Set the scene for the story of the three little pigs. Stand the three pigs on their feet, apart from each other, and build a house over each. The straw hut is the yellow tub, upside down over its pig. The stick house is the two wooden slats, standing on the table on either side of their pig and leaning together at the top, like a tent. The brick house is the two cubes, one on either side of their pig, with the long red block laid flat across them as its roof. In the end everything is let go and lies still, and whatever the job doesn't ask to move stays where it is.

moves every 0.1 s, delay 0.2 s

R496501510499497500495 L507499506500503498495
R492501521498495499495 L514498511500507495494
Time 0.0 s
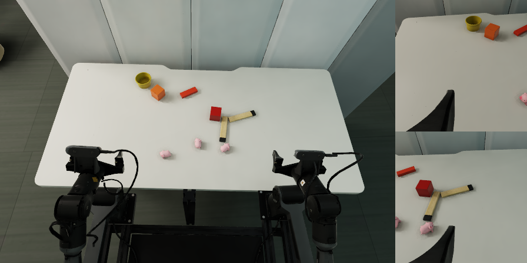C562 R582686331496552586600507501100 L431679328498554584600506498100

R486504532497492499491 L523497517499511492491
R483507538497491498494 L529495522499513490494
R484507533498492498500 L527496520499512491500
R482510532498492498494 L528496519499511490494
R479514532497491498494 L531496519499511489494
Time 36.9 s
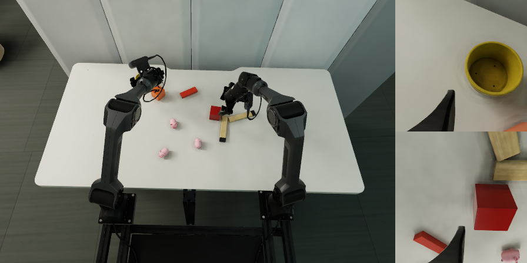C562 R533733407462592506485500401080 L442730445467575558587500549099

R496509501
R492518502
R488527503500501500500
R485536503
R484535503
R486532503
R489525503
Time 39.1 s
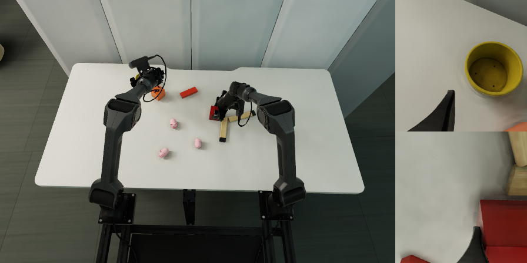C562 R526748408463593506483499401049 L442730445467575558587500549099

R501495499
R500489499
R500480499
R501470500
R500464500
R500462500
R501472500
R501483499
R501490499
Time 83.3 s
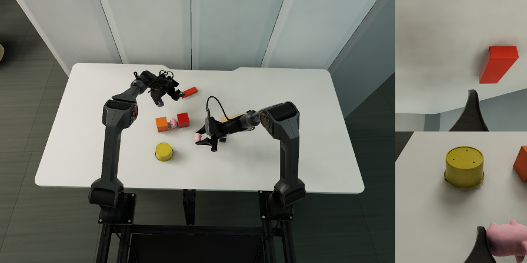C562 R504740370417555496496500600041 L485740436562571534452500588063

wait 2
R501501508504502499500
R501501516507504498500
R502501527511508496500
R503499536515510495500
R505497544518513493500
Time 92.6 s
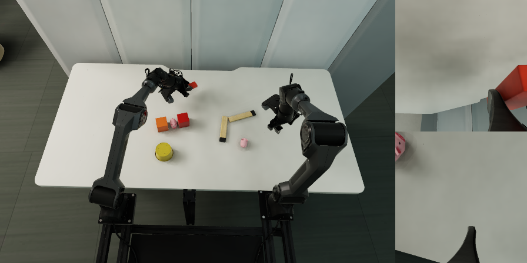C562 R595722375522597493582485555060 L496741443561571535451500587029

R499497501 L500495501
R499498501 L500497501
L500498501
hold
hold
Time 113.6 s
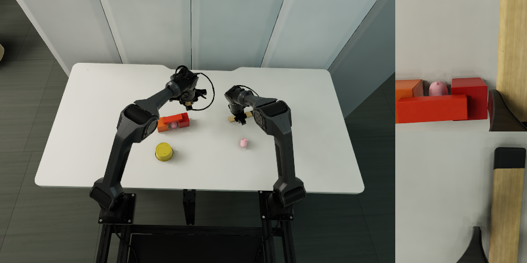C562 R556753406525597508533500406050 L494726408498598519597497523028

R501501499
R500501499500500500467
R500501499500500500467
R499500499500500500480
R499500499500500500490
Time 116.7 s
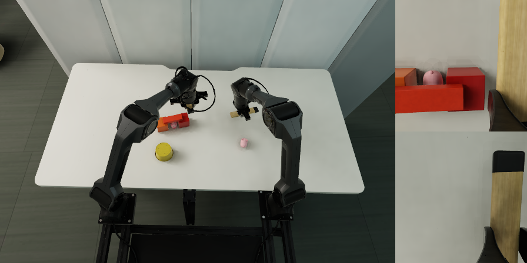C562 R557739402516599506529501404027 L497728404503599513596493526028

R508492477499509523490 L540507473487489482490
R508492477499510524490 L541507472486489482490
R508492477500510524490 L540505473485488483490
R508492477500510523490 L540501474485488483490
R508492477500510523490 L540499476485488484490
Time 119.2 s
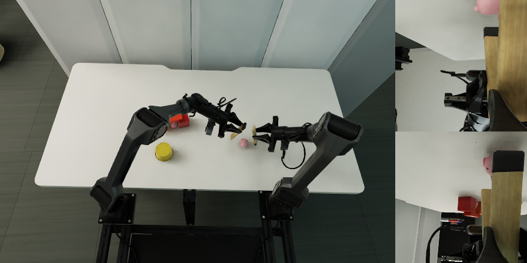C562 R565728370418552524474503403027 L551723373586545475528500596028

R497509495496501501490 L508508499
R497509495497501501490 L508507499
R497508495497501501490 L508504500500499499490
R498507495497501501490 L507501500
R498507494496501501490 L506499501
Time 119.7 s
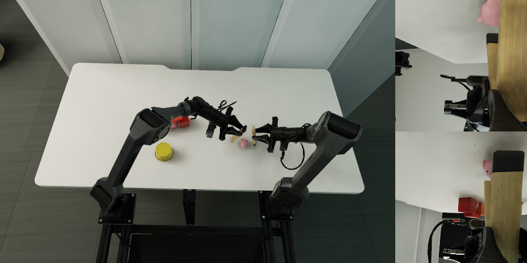C562 R565729370418552524474503404028 L552727372586545475528501596028

R498507494496501501490 L505499501
R498506494496501501490 L505499501
R499505496497501501490 L505499500
R499503498 L504499500
L502499500
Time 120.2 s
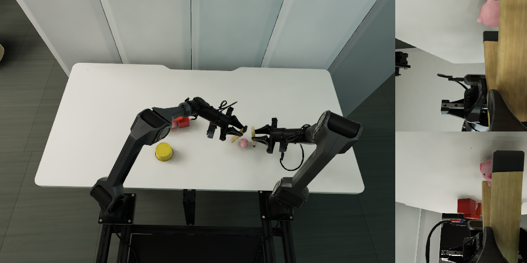C562 R565730369418552523473501404028 L553727372586545475527501596028

hold
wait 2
R500501500 L501502500
R499503500499500499490 L501503499501500501490
R498504500499500498490 L502504499501500502490
R498505500 L502505498501500503490
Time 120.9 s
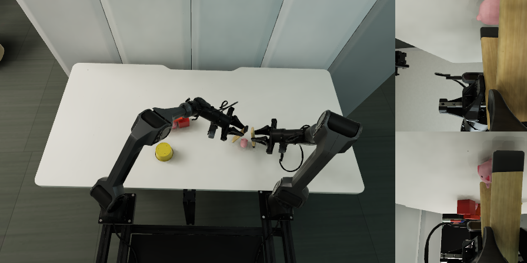C562 R565731369418552523472500404028 L554727372586545476527501596028

R498505500499500498490 L502505498501501503490
R498504500499500498490 L502506498501501503490
R498504500 L501506499
R498505500 L500506499
R499505500 L499506499
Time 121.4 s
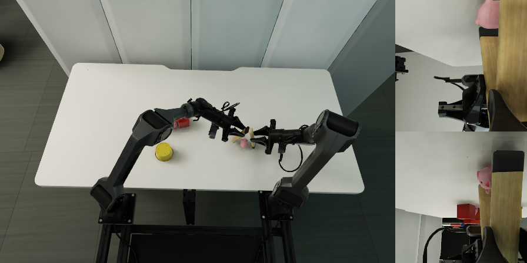C562 R564733369419554523472499404028 L555728372585547476527499596028

R500504500 L498506499
R501503500 L498505499
R501503500 L498505500
R501502500 L498504500
L498503500
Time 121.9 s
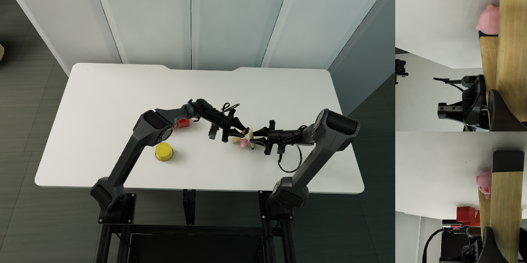C562 R564734369419555522472499404028 L555730372585547476527500596028

L498502500
L498502500
L498502500
L498502500
L499502500
L499502500
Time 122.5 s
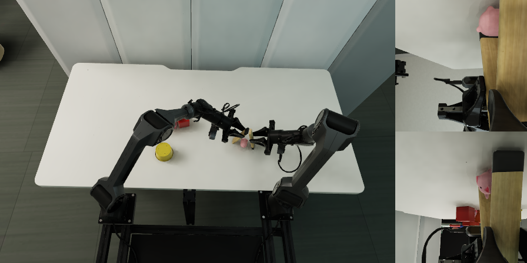C562 R564734369419555522473499404028 L555730372585547476527500596028

L499502500
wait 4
R500501500500500499539 L499501500500500501538
R500501500500500499539 L499501500500500501538
R500499500500500499528 L499501500500500501527
R499496500501499500508 L500499500500499500507
R499496500
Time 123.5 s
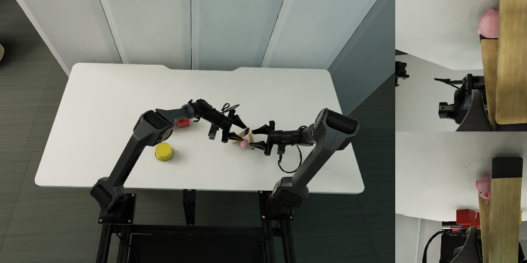C562 R564736369420556522472499404064 L555731372584548476528500596064

R499496500
R499496501 L501496501
R503495500 L497494502
R506494499 L492493503
R511493497 L484491505
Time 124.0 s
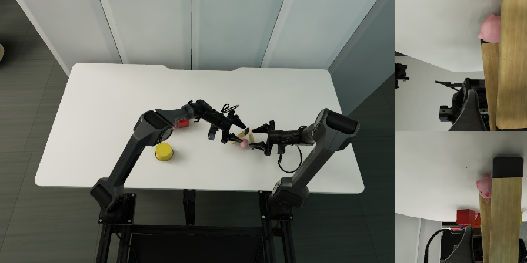C562 R564735369420556522473500404065 L554732371584549476527500596064

R517491497 L478487507
R523488496 L470482506
R527485495501501500500 L464477505
R521488496 L473481502
R522486493501501498500 L472479499
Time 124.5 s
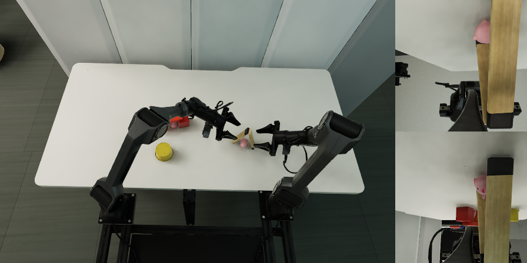C562 R571732367420556523472499404065 L545728375585549478525501597064

R523484492501501496500 L473478496500503500500
R523484492501502496500 L474478494500504500500
R523482489501503494500 L474477495500503500500
R524480487501505492500 L473477494
R520483489501504493500 L481484494
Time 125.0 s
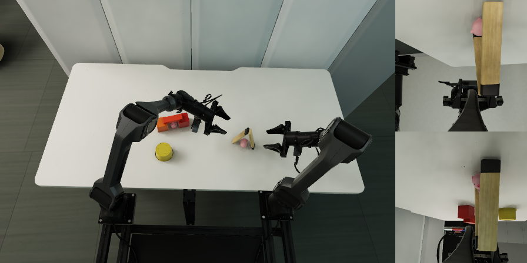C562 R578727363423558525471502404065 L535721376584549478525500597064

R512489490500503495500 L490490494
R507493492500502497500 L497495495
R505494493500503497500 L499497495
R505494493500503497500 L499496495
R503497495 L499496495
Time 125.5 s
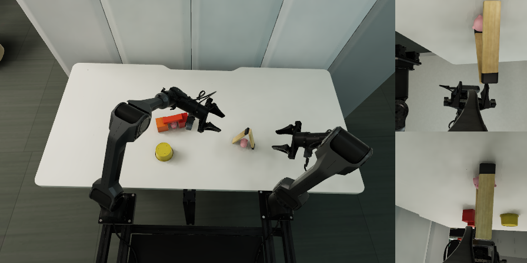C562 R585721360430565530466507406065 L530717376584549478526499597064

R502499497 L499497496
R500500498 L499498498
hold
hold
hold
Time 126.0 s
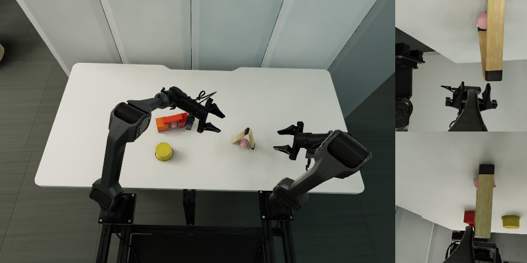C562 R585720359432566531465508407065 L530716375584548476528500596064

hold
hold
hold
hold
hold
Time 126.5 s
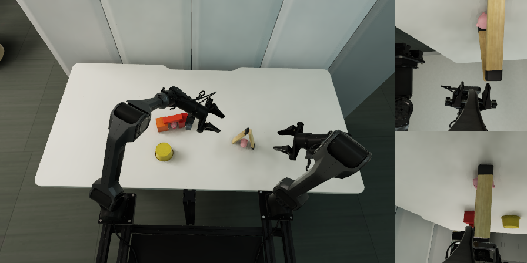C562 R586720359432566531465507407065 L530716375584548476527500596064

hold
hold
hold
hold
hold
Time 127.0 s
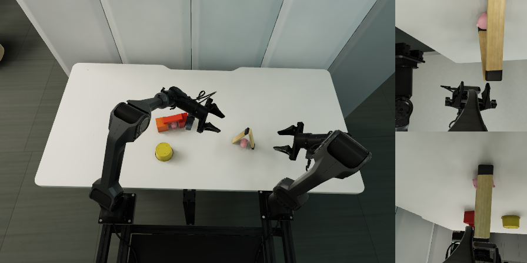C562 R586720359432566531465507407065 L530716375584548476527500596064

hold
hold
hold
hold
hold
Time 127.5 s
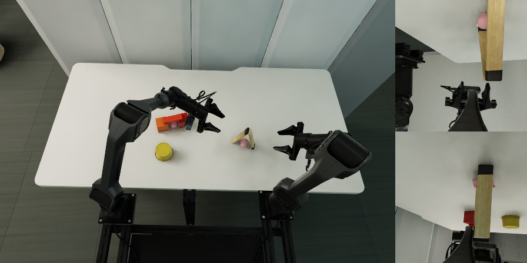C562 R586720358432566531465507407065 L530716375584548476527500596064

done
